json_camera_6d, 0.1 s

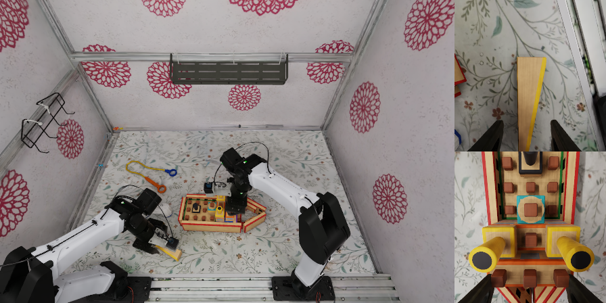R 15 187 833, -25 61 75, 6 -77 64, 77. L -236 328 810, 26 68 69, -36 73 -58, 50. Camera 890, -1 -63 -77
{"right": {"position": [0.015, 0.187, 0.833], "rotation": [-0.967, -0.201, -0.153, 0.058, -0.766, 0.640], "gripper": 0.077}, "left": {"position": [-0.236, 0.328, 0.810], "rotation": [0.895, 0.094, -0.436, -0.359, 0.731, -0.580], "gripper": 0.050}}

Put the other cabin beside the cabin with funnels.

{"right": {"position": [0.011, 0.186, 0.834], "rotation": [-0.966, -0.204, -0.158, 0.059, -0.769, 0.636], "gripper": 0.036}, "left": {"position": [-0.237, 0.328, 0.810], "rotation": [0.897, 0.091, -0.433, -0.356, 0.729, -0.584], "gripper": 0.050}}
